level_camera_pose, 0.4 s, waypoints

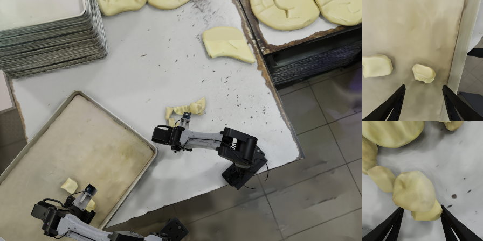R 1 1438 229, 5 98 20, 96 1 -29, 71. L -365 1335 -55, 12 98 17, 84 -1 -55, 71. Camera 1459, 0 98 21, 100 0 0
R500860307505598520596501471071 L409834236512598517584499445071

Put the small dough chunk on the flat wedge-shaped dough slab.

R502861307507598519596499471070 L409834236512598517584499445072
